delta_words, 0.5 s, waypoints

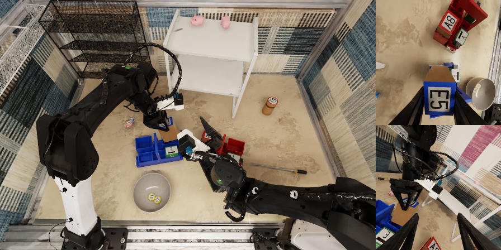R 10 503 295, -39 -5 92, 79 -53 31, 72. L -89 603 368, 45 88 -13, 16 -22 -96, 44. Camera 744, -1 86 52, 100 1 0

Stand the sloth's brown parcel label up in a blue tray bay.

R tipaway 0 close 1 L left 2 down 16 near 1 tipaway 0 close 11
